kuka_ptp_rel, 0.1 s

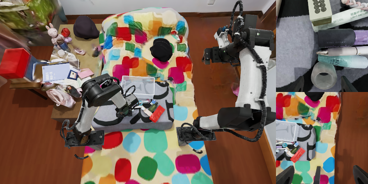R joints -12 77 98 -84 -6 -12, 273 -352 474, 47 1 -88, 1 -100 0, 94. L joints -53 123 41 -3 -9 -53, 188 102 33, 18 2 -98, 1 -100 -2, 58. Camera -174 21 996, 48 -2 -88, -4 -100 0

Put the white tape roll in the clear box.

L: PTP_REL {A1 0.06, A2 0.50, A3 -0.01, A4 0.50, A5 0.01, A6 0.06}
L: GRIP(57.0)
